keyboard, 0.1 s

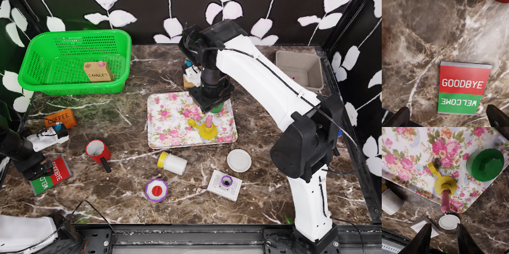R 60 565 350, 2 100 0, 81 -2 58, 32. L -430 659 221, 0 100 3, 65 3 -76, 92. Camera 719, 1 89 45, 100 -1 0

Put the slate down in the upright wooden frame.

L> a1 f2 s3 e1
